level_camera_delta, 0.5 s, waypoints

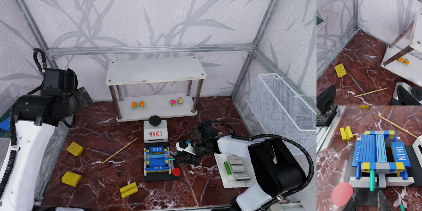R 95 739 363, -84 53 -8, -6 4 100, 25. L -316 432 432, -29 63 72, 84 -20 51, 85. Camera 828, 0 72 70, 100 0 0

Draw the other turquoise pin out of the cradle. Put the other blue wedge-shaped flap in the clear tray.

R498496507505502500501 L621609458489517502499
